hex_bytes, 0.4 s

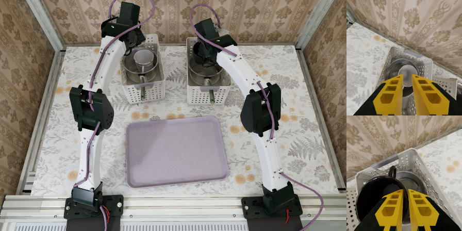R 154 802 727, 17 75 63, 91 12 -39, 9. L -167 746 743, -8 75 66, 87 -27 41, 16. Camera 956, 0 88 48, 100 0 0

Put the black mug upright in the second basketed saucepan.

73D8008EA7B279F7C5FFF800800800800800800D56
